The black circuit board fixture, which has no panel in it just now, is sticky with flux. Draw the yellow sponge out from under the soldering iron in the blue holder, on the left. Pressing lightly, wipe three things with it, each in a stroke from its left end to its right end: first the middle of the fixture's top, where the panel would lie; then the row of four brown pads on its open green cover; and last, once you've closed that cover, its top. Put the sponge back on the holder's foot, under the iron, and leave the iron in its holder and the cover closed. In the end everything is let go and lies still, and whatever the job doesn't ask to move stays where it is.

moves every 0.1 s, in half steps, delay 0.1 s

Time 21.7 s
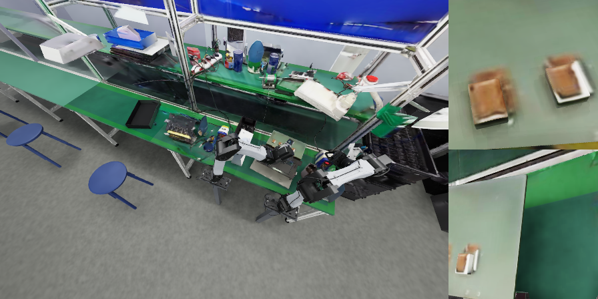C558 R642674344494565576577552462060 L595700370562552559570499428045

L468462562506478487500
L467464565506478487500
L459464579505474485500
L464464564506478487500
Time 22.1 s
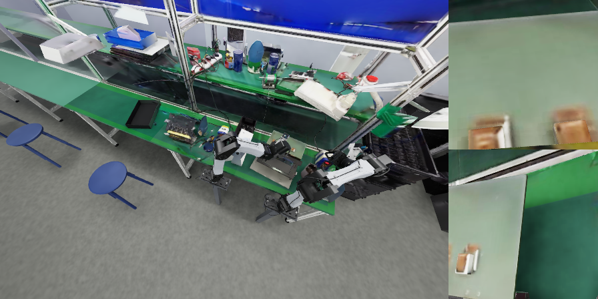C558 R642674344494565576577552462060 L591698381556549566577498436045

L465472561508480486500
L465480561508480486500
L469482557506482487500
L479496539505486490500
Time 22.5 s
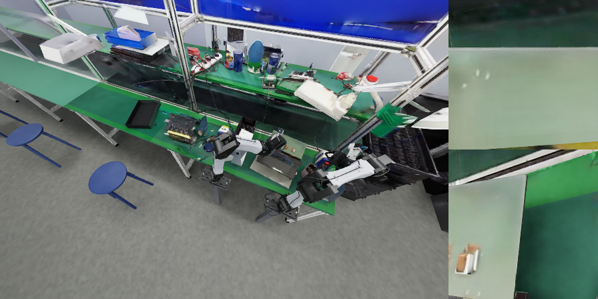C558 R642674344494565576577552462060 L585699392551547573583497444045

L492514514505492490500
L497532502505496492500
L500540500504496495500
L522526486504504495500
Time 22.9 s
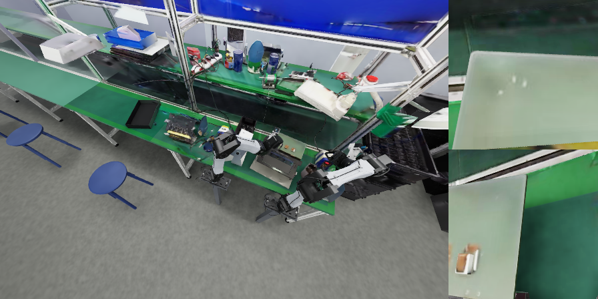C558 R642674344494565576577552462060 L583702395550544575585495447045

L542516472503510498500
L558518457501518502500
L571518444498524501500
L587520432496532500500
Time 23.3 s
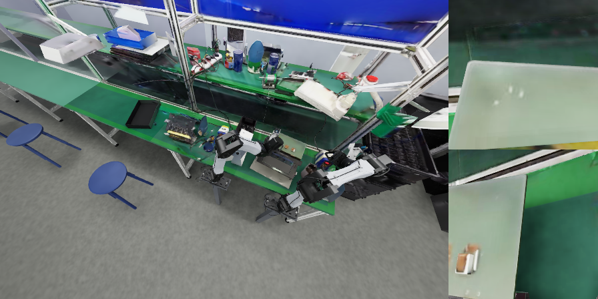C558 R642674344494565576577552462060 L587701396550539578585496448045

L593524422494536501500
L597526414491540501500
L597528410491542501500
L599528406489544502500
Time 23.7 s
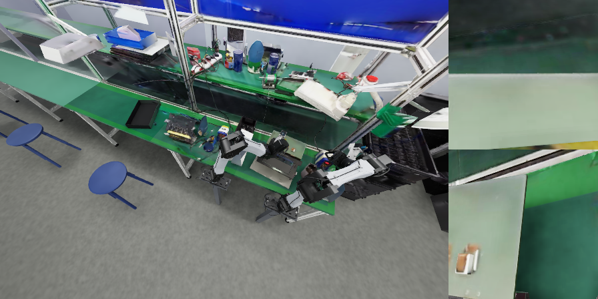C558 R642674344494565576577552462060 L596701391555537575581497442045

L596526408491544501500
L597528402489546502500
L598532400490548504500
L591532404491544505500
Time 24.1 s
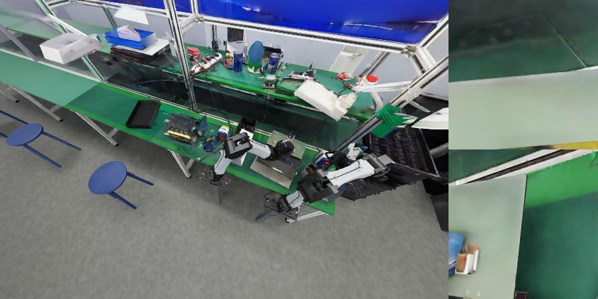C558 R642674344494565576577552462060 L607701384565536567573496432045

L585528410491542505500
L566532417491536505500
L544514431491530508500
L522490449493520507500
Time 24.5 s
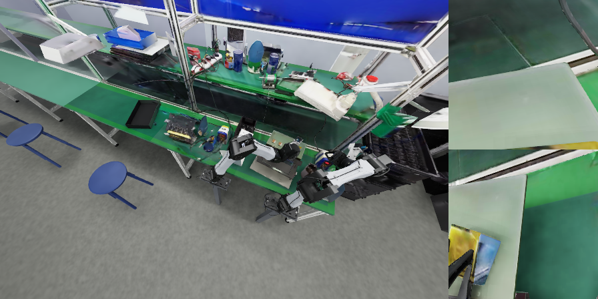C558 R642674344494565576577552462060 L617701377572536559564496424045

L519468455493518507500
L514452461493514504500
L507454470495510503500
L502460477497506499500
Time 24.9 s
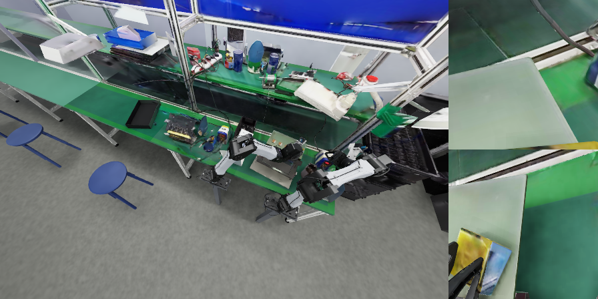C558 R642674344494565576577552462060 L620700373575540553559496420045

L500464481
L501460483499504494500
L503458482499504494500
L503458482499504494500
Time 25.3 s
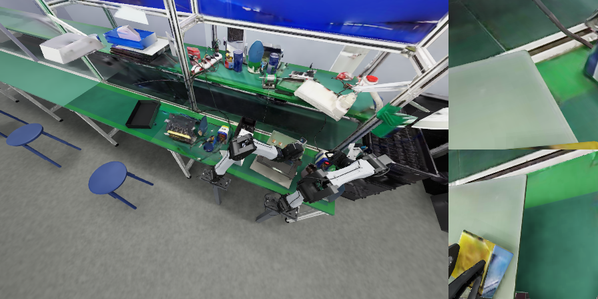C558 R642674344494565576577552462060 L619701373574543552559497419045

L502458485498504492500
L502468492499502494500
L502484499
hold
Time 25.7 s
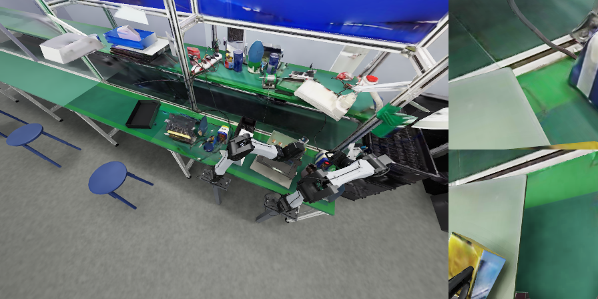C558 R642674344494565576577552462060 L620695371576540551557495418045

L500510500
L500510500
L501508502
L501508502
